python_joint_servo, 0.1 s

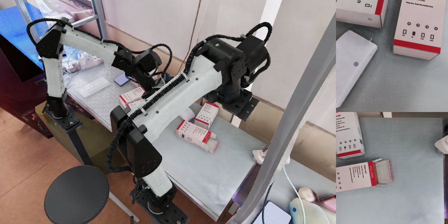R joints -13 77 97 -83 -7 -11, 278 -352 300, 46 2 -89, 1 -100 -2, 94. L joints -46 105 76 -23 16 17, 299 -68 119, 21 -62 -76, -93 -36 3, 82. Camera -179 -510 750, 51 45 -73, 66 -75 0
right.servo_j([-0.221, 1.347, 1.690, -1.449, -0.123, -0.191])
right.gripper.move(0.094)
left.servo_j([-0.807, 1.841, 1.330, -0.394, 0.275, 0.292])
left.gripper.move(0.082)

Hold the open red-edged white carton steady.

left.servo_j([-0.838, 1.932, 1.426, -0.349, 0.346, 0.355])
left.gripper.move(0.081)
